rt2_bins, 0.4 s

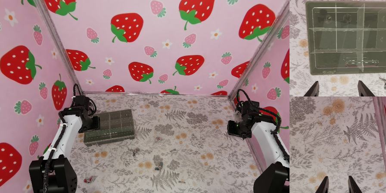R 357 -394 161, 31 -8 -95, -25 -97 0, 31. L 361 348 160, 30 3 -95, 19 -98 4, 60. Camera -55 53 890, 67 2 -75, 3 -100 0

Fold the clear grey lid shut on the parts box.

1 128 128 128 128 128 128 171 128 128 128 128 128 128 93
